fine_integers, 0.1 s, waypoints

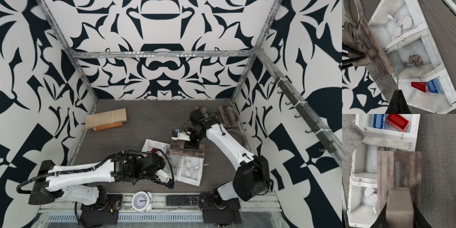R 247 -135 169, 6 39 -92, 99 -13 0, 28. L 134 -16 196, 44 -45 -78, -53 57 -63, 2. Camera -121 -54 897, 63 0 -78, -1 -100 0
24695,-13496,16912,-21386,-18753,-4427,2759,13366,-1638,19567,-10148,25490,-8957,180

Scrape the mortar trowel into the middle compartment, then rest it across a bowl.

24779,-13541,16916,-21282,-18872,-4527,0,13420,-1752,20522,-10285,25351,-9176,0
